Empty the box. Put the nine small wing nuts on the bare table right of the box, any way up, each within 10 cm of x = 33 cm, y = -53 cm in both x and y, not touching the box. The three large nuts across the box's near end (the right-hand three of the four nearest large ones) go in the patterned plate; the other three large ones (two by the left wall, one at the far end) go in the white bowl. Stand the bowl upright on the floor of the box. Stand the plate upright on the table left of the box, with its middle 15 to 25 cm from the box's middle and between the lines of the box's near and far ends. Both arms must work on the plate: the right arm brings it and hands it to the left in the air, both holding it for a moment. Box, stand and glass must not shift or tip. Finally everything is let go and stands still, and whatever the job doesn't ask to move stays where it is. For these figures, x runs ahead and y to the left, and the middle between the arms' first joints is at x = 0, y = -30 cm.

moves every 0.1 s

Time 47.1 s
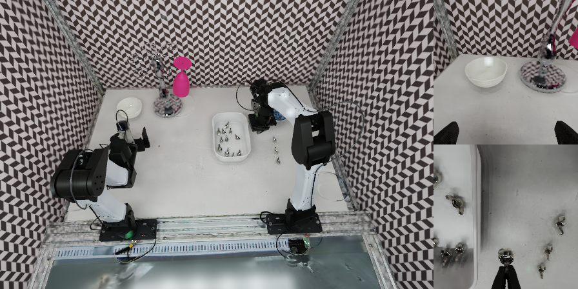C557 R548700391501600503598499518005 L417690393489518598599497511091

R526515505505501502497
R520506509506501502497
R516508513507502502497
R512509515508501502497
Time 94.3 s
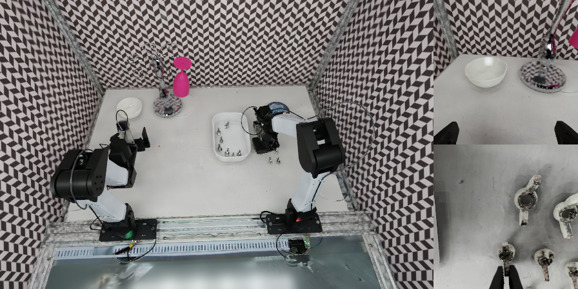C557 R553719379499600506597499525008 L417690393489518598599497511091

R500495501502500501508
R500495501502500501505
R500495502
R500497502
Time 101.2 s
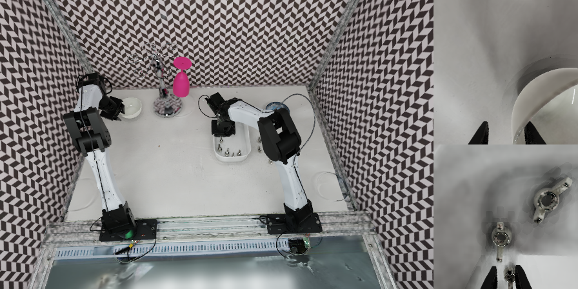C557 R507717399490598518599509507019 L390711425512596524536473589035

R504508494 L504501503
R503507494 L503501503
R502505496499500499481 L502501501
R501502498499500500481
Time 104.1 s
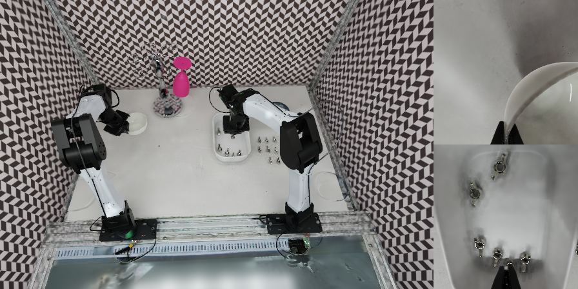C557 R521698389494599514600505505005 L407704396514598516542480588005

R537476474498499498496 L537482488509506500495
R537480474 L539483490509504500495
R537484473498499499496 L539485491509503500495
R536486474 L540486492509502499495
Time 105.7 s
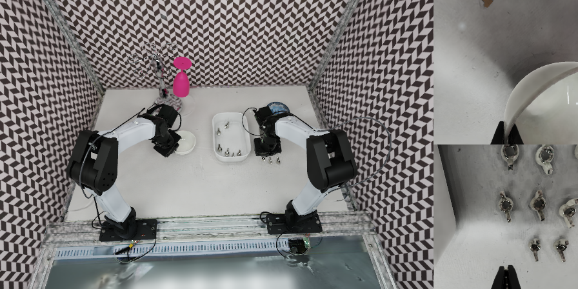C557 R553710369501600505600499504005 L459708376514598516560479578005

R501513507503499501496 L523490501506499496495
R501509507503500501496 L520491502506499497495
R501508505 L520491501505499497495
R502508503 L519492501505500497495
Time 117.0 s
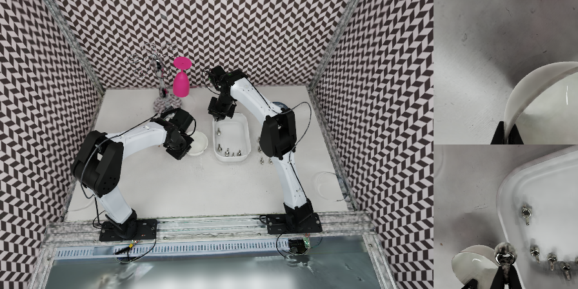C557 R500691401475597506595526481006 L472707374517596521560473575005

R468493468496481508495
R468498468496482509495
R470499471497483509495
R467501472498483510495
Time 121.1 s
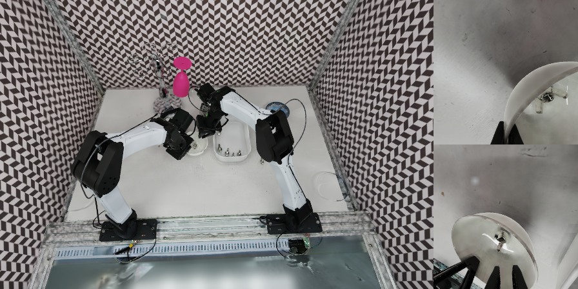C557 R486698388461592491591540514014 L472707374517596521560473575005

R549444521506506486500
R550462524505506486506
R549482526502506486506
R544504523498505485500
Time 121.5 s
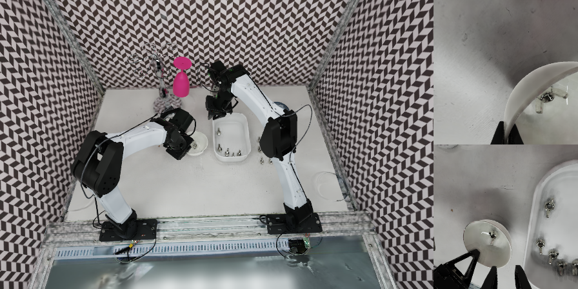C557 R498683400467594502594533510019 L472707374517596521560473575005

R536524519497504484500
R530533516498504485500
R524529512500503487500
R515531511502503488500
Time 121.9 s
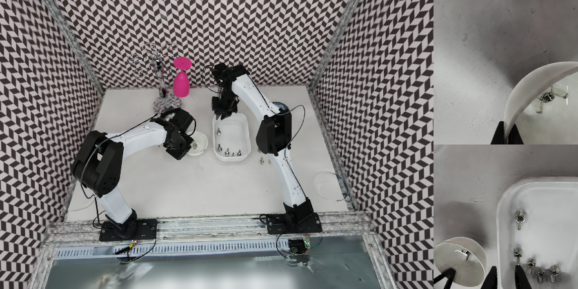C557 R505693405479598501598521506019 L472707374517596521560473575005

R508535509503504489500
R504536508504504490500
R502532509505504492500
R499518509505503495500
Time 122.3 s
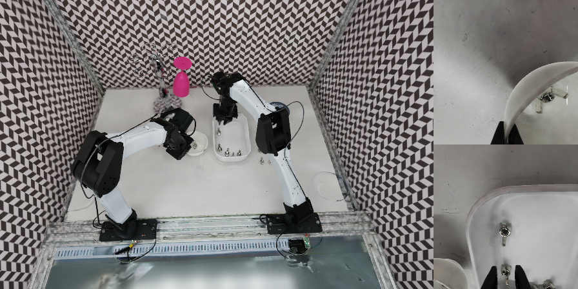C557 R508703406487599502599513504019 L472707374517596521560473575005

R496513508505503496500
R497512506504503497500
R498515503503503496500
R499516501502503496500
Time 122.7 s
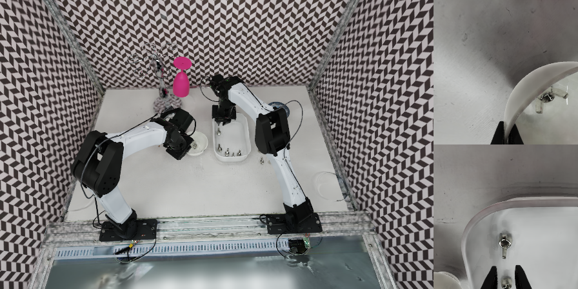C557 R508707408488599505599512503019 L472707374517596521560473575005

R498513502502502497500
R498512502502502497500
R499512502502502497500
R499513501501502496500
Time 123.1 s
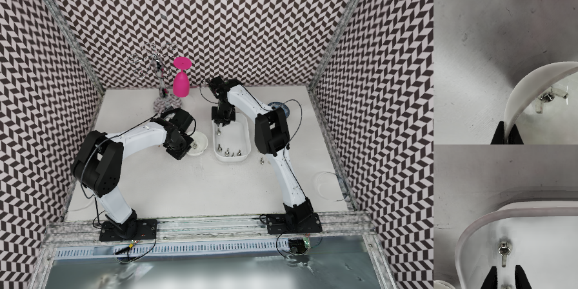C557 R507710409489599506599511503019 L472707374517596521560473575005

R499510500501502496500
R499507499501502497500
R499503499501502498500
R499501499501502498500
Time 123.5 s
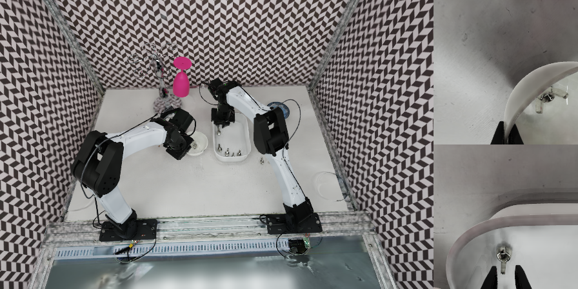C557 R507712409490599506599510502019 L472707374517596521560473575005

R500500499501502498500
R500500499501501498500
hold
hold
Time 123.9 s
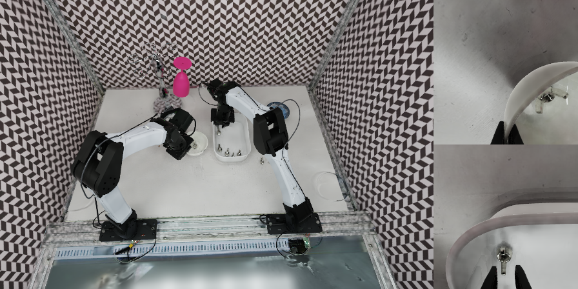C557 R507712409491599506600509502019 L472707374517596521560473575005

hold
hold
R499503501504501499500
R498507502506502499500
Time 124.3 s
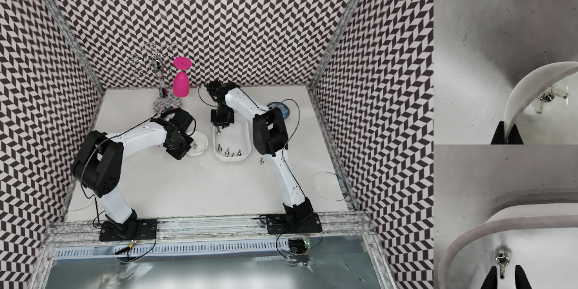C557 R507715408493600507600507501019 L472707374517596521560473575005

R496506503508502500500
R494494508511501502500
R493491512511501503500
R493494512509501503500
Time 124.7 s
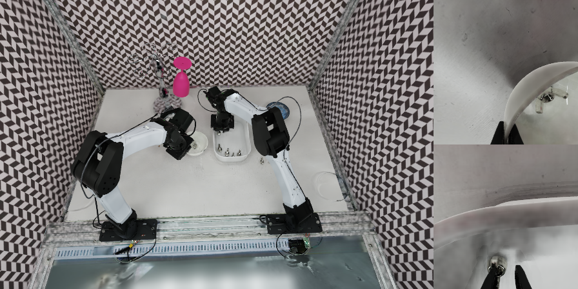C557 R508719407495599511600505500019 L472707374517596521560473575005

R493496512508501503500
R494498510507500503500
R494498508506500502500
R494498507504500502500
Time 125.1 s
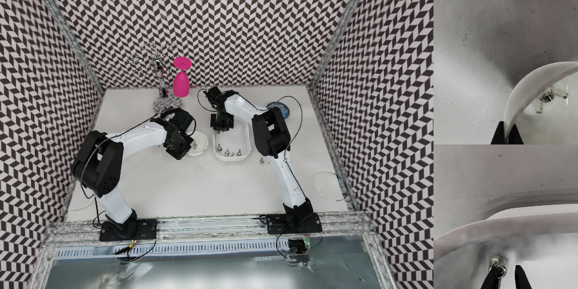C557 R507719408495599515600505499019 L472707374517596521560473575005

R494498506503500502500
R495498505503500502500
R496498503
R496499503
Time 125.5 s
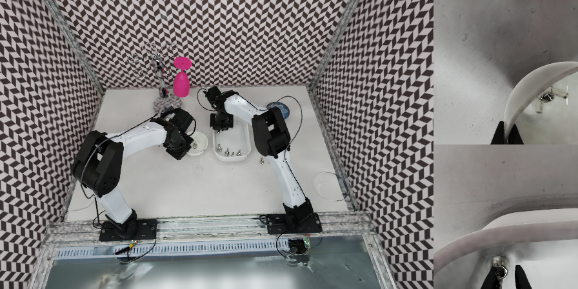C557 R507718409494598517600506499019 L472707374517596521560473575005

R497499502501499501481
R497499502501499501481
R499499500500500501494
hold
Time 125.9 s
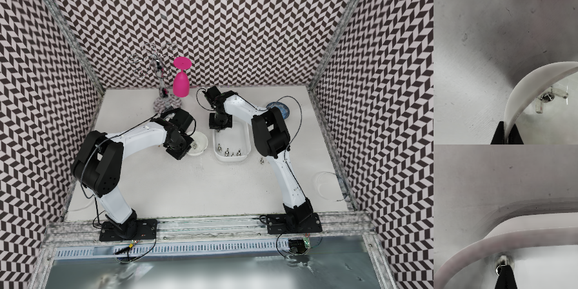C557 R506718410493598519600507500000 L472707374517596521560473575005

R502500498
R502499499
R502499499
R502499499
R501499499
hold
R500491499498499500500
R501483498497499500500
R500478490493497500517
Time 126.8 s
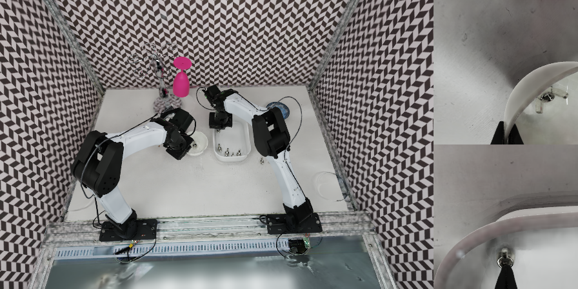C557 R505717409493598516600507500000 L472707374517596521560473575005

R500480482490495500517
R502489482490496499513
R503497486492497498500
R503500492496498498500
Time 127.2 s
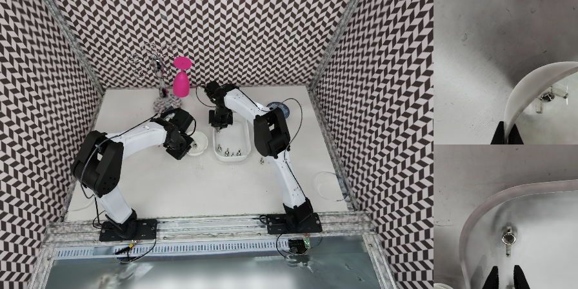C557 R505711405491599509600508501017 L472707374517596521560473575005

R502502496498498499500
R501503499
R501503499
R501503499
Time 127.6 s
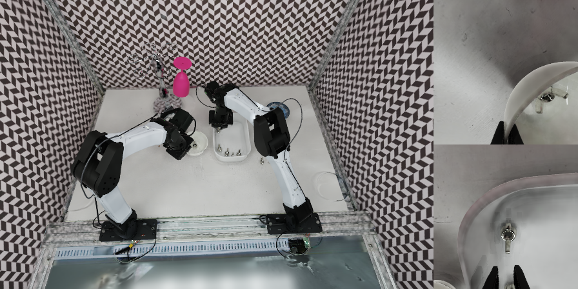C557 R505710405492599508600508502017 L472707374517596521560473575005

R501503500
R500503500
R500502500
R500502500
R501502500
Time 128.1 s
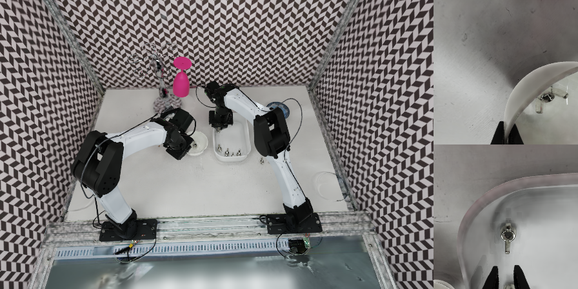C557 R505711405492599508600508503017 L472707374517596521560473575005

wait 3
R501506501
R501511501
R501514502
R501515502500501500500
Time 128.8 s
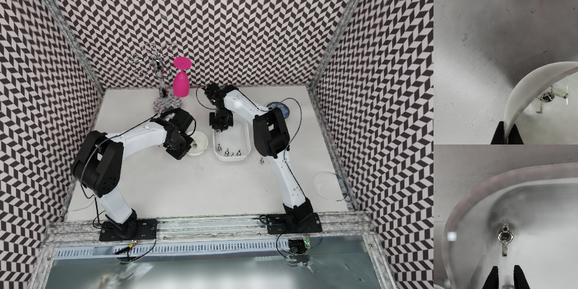C557 R506713404493600506600507503017 L472707374517596521560473575005

R500510504
R500508504
R499507505
R499509504
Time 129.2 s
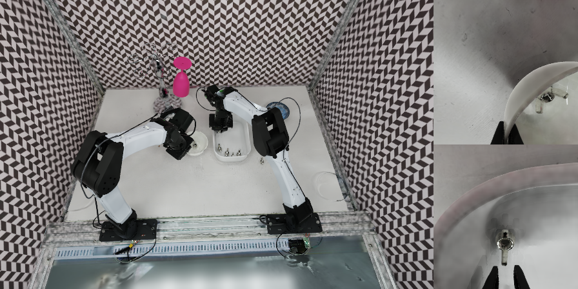C557 R506716404493600506600507503017 L472707374517596521560473575005

R500510504
R500508503
R500505503
R500503503
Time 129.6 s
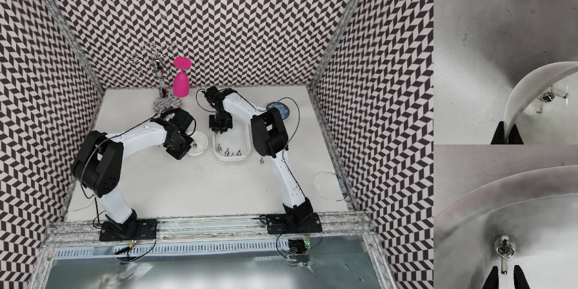C557 R505718404493600506600507503017 L472707374517596521560473575005

R500502502
R501502502
R501501502
R500500502501502500484
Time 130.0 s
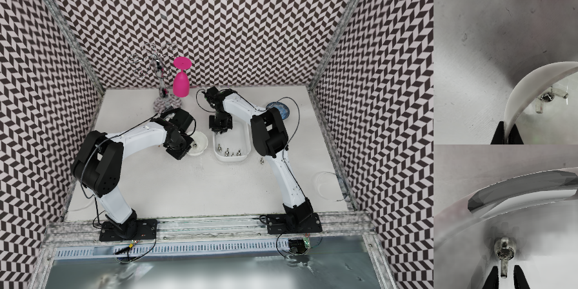C557 R505718405493600507600507503011 L472707374517596521560473575005

R500499502501501500484
R501499501500501500495
R501500500500501500495
R501499500500501500495
hold
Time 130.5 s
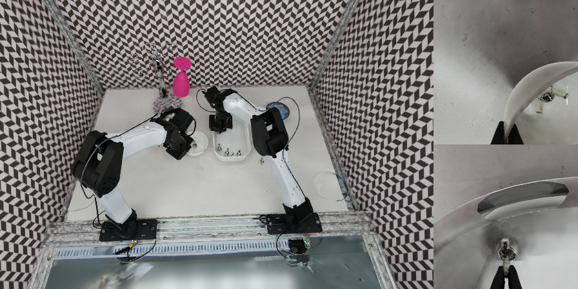C557 R505718405492599507600508502006 L472707374517596521560473575005

hold
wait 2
R500483498499499501495
R499466496499498503495
R498444494498496508495
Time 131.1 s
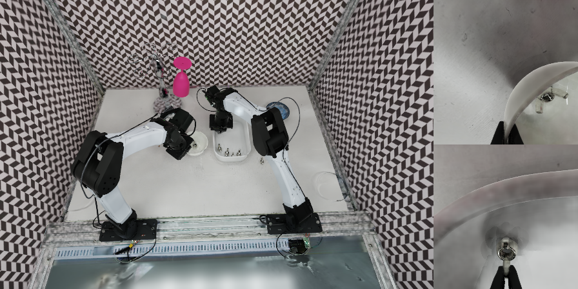C557 R506716404492600505600508502006 L472707374517596521560473575005

R495425493497493513495
R489415486496491516495
R490430485498492513495
R485434475496491513495
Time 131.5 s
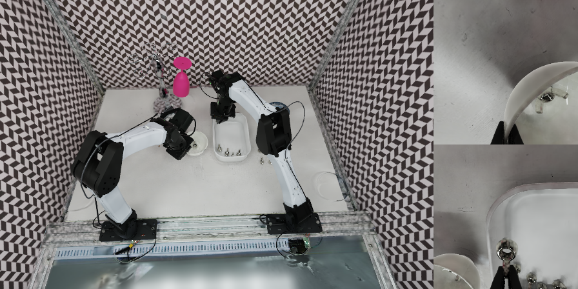C557 R504698405481598503598519504006 L472707374517596521560473575005

R478455466494491512495
R467466463495491513495
R460478458495490512495
R466481466497492510495
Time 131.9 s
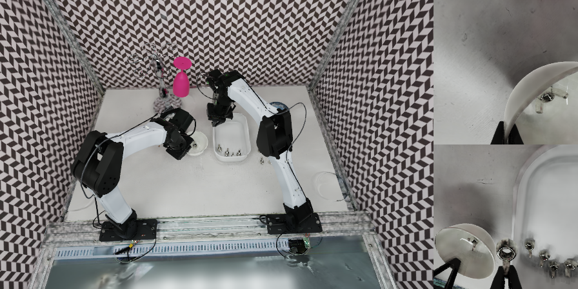C557 R498694395474596494596526509006 L472707374517596521560473575005

R464480472499493512495
R463481474500495514495
R459481471500495515495
R465479478501495513495
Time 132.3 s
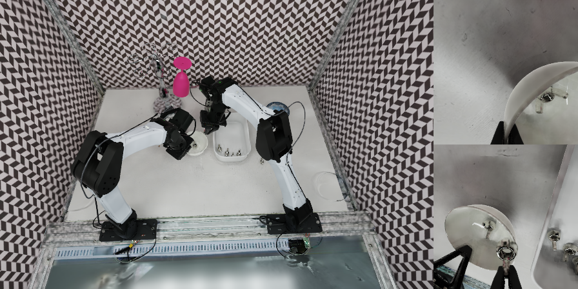C557 R490695386469594488594532512006 L472707374517596521560473575005

R469490485502495513495
R477500491503497511495
R483507493502497510495
R483504496503497510495
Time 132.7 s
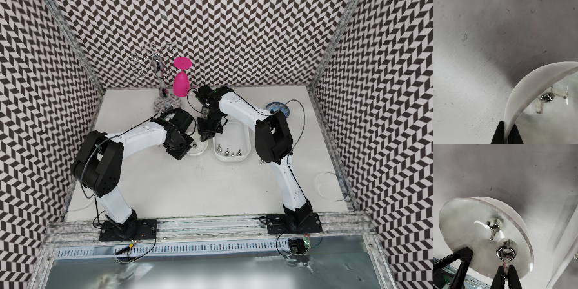C557 R487701382466593485593536512006 L472707374517596521560473575005

R481493499505497510495
R483490500505497509495
R484488500505498509495
R486489499504498508495
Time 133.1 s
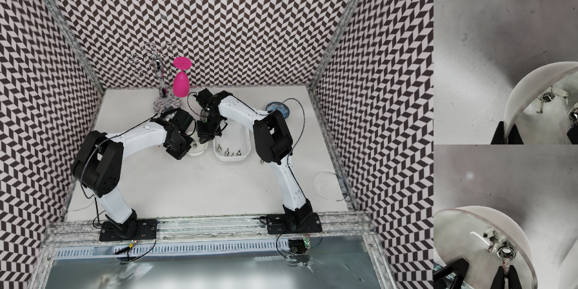C557 R486706382463592485591538513006 L472707374517596521560473575005

R487490498503498507495
R487487499504497507495
R488489498504497506495
R489491497503497506495
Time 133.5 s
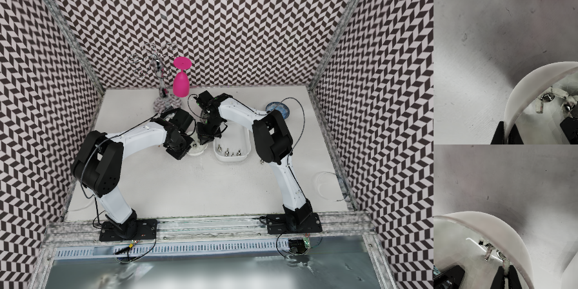C557 R486708383462592486591539513006 L472707374517596521560473575005

R489490497503497506495
R490487497503498505495
R491486497503498504495
R492485498502498504495
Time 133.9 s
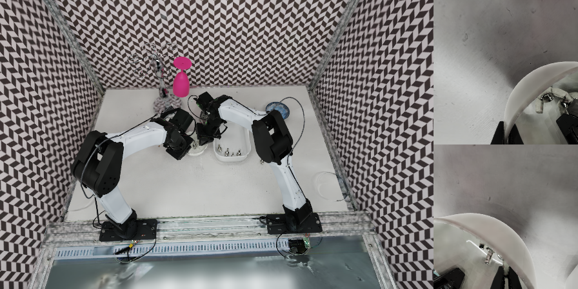C557 R485709382461591486590541513006 L472707374517596521560473575005

R492485498502498504495
R492485497502498504495
R493486498502498504495
R493487498502498503514
R495490499502499503508
R497495500501499502505
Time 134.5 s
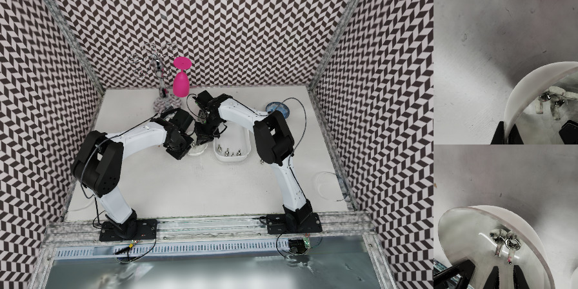C557 R483706382459590487589543515016 L472707374517596521560473575005

hold
R501502500
R501503500
R501503501
R501503501
R501503500
R501502500
R501503500
R501502500
R501502500
R501502500
R501502500
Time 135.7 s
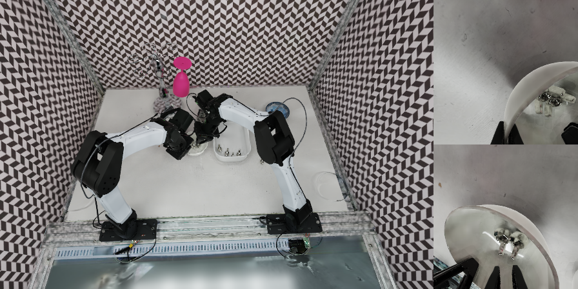C557 R483705382458590487588544516014 L472707374517596521560473575006

R501502500
R501502500
R501502500
R501502500
R501502500
R508487501500500497500
R516472503501500495500
R527457502504501492500
R538448501506501489500
R548457494507502487506
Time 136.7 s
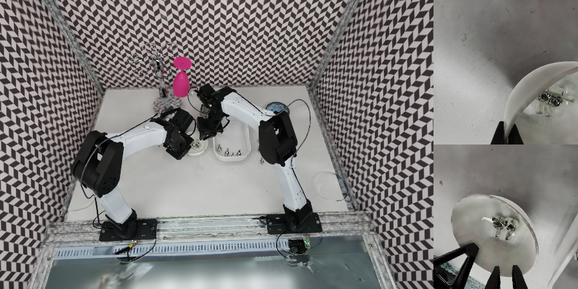C557 R487698382462592489590539517014 L472707374517596521560473575005

R551467488507501487506
R549480485506501488500
R546501485505501487500
R543515488506501486500
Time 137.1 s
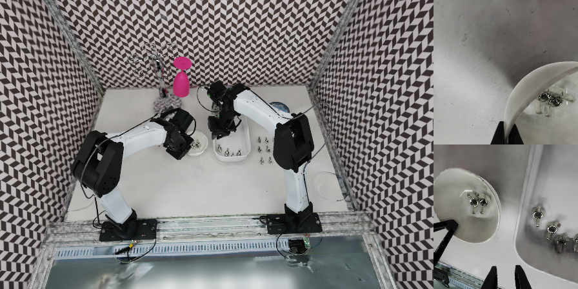C557 R503692377474596494595527518019 L472707374517596521560473575005

R535517493506501488500
R519520503508501490500
R507520511510501493500
R501522512510501494500
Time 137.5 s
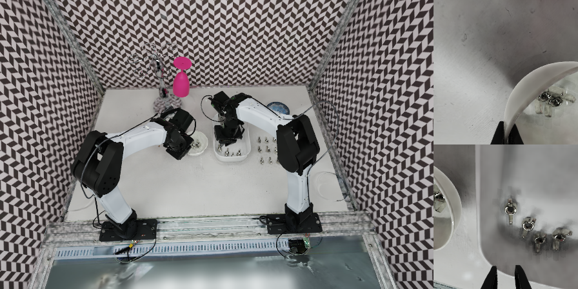C557 R510700376484599498597516519019 L472707374517596521560473575006

R500522511508502494500
R498514509506502496500
R497514508505502496500
R499516506503502496500
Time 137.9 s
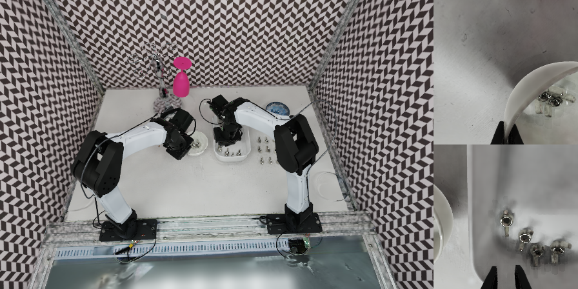C557 R509704378486599503597513520019 L472707374517596521560473575006

R499518503502502496500
R499518502501502496500
R499516502501502496500
R499515502501502496500
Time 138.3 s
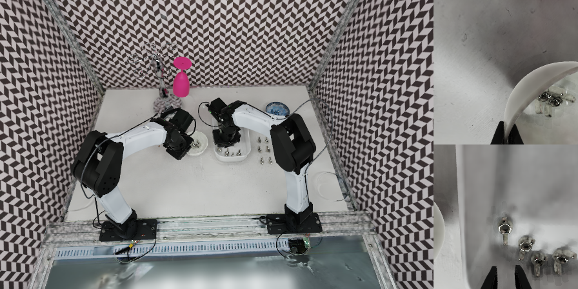C557 R509707378488599504597511520019 L472707374517596521560473575006

R500515501501502496500
R501515500501502496500
R501511500501502497500
R501508501501502497500
